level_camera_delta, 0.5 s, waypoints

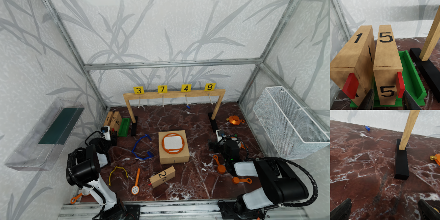R 309 808 434, -10 43 90, 98 -10 15, 91. L -383 795 487, 4 27 96, 100 0 -4, 39. Camera 869, -2 76 65, 100 3 0

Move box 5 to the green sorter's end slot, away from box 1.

L503505517500499499499
